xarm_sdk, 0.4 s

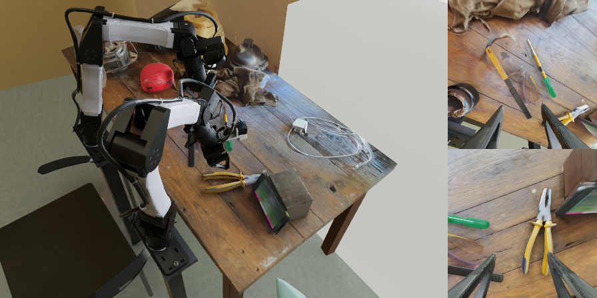R 284 -127 79, 38 -17 -91, -35 -94 2, 77. L 347 75 154, 21 8 -97, 52 -85 5, 55. Camera -117 -688 891, 39 54 -75, 81 -59 0
right.set_servo_cartesian([284.0, -127.0, 78.8, 178.5, -24.4, -20.0])
right.set_gripper_position(714)
left.set_servo_cartesian([347.2, 74.9, 153.8, 177.2, -12.9, 31.8])
left.set_gripper_position(507)

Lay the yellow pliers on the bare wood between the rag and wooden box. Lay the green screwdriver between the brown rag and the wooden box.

right.set_servo_cartesian([292.7, -169.9, 63.3, 178.6, -27.8, -27.2])
right.set_gripper_position(727)
left.set_servo_cartesian([372.4, 23.5, 112.4, 177.9, -11.1, 47.4])
left.set_gripper_position(501)
